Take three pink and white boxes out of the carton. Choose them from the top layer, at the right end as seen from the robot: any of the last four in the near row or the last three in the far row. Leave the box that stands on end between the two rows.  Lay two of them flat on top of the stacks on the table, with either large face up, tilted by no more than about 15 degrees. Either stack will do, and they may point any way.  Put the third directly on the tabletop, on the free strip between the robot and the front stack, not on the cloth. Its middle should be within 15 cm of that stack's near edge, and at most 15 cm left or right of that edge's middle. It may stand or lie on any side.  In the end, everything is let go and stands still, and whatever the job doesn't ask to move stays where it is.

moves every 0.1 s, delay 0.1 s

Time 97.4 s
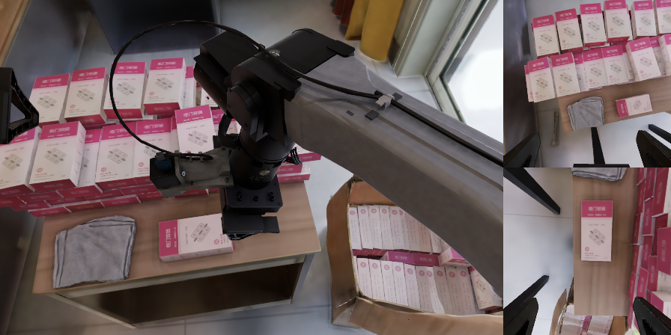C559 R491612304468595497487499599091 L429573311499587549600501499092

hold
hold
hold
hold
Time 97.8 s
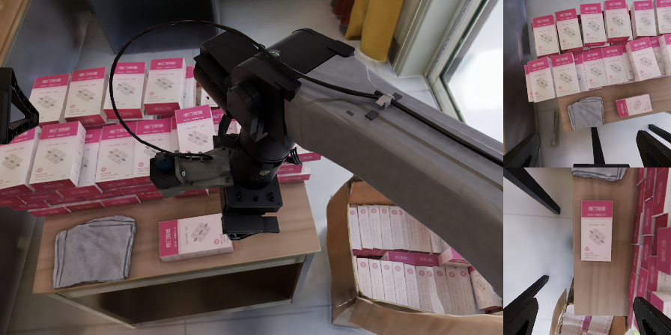C559 R491612304468595497487499599091 L429573311499587549600501499092

hold
hold
hold
hold
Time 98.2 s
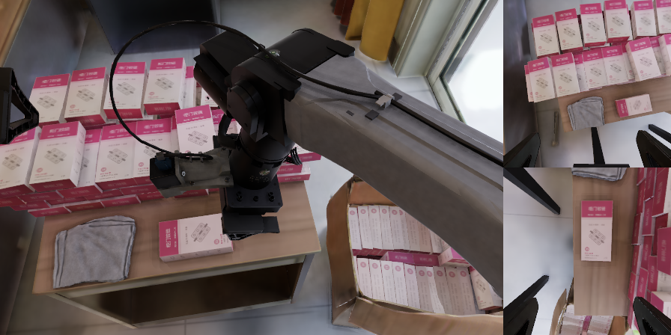C559 R491612304468595497487499599091 L429573311499587549600501499092

done
